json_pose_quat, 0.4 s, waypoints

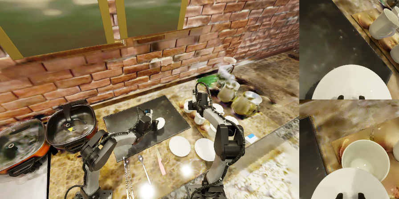R 533 -328 170, 78 1 -63, 2 -100 0, 16. L 410 -58 126, 68 -60 -43, -37 -78 51, 16. Camera -109 25 900, 69 -4 -72, -4 -100 1
{"right": {"position": [0.533, -0.328, 0.170], "rotation": [0.003, -0.902, -0.008, -0.433], "gripper": 0.016}, "left": {"position": [0.410, -0.058, 0.126], "rotation": [0.326, 0.844, -0.054, 0.422], "gripper": 0.016}}

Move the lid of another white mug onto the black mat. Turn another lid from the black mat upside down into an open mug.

{"right": {"position": [0.478, -0.243, 0.150], "rotation": [0.040, -0.876, -0.078, -0.474], "gripper": 0.001}, "left": {"position": [0.417, -0.033, 0.202], "rotation": [0.444, 0.740, 0.165, 0.478], "gripper": 0.000}}
